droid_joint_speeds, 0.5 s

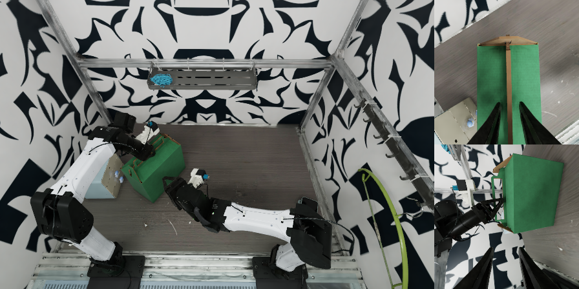R joints 69 87 57 11 22 96, 227 108 255, 66 69 -30, -20 -22 -95, 40. L joints -9 94 91 -60 12 23, 386 213 224, 39 -27 -88, -56 -83 1, 33. Camera -114 -63 914, 62 0 -78, 1 -100 1

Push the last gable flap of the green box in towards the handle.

[0.00, 0.00, 0.00, 0.00, 0.00, -0.01, 0.56, 0.03, -0.01, 0.31, -0.29, 0.04, 0.02, 0.62]
